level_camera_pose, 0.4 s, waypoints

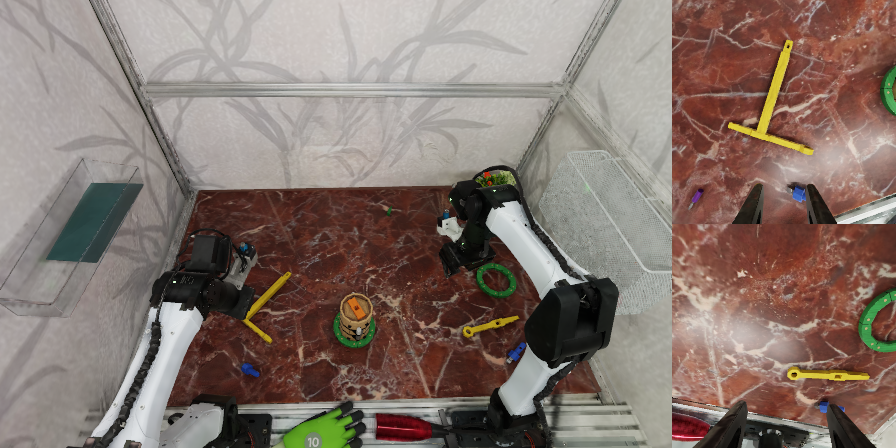R 304 720 441, 1 100 -2, 95 0 33, 56. L -203 703 354, 14 91 39, 94 0 -33, 29. Camera 885, 0 78 63, 100 -1 0
R576680360501600498595500533056 L449676339514591539594500467029

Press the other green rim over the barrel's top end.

R596685366501600500589499546044
